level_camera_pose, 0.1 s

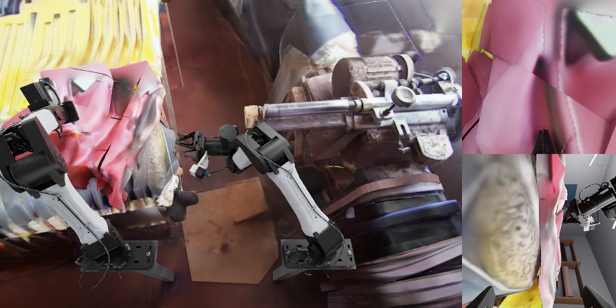R -170 894 487, -100 6 4, -6 -100 2, 78. L -565 815 582, -27 73 63, 93 4 36, 0. Camera 887, 1 89 46, 100 -1 0
R457723372400506504494400502078 L359704395473573563593504536000

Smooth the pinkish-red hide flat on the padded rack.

R457722372400505504495400501080 L361709390479581555594500535000
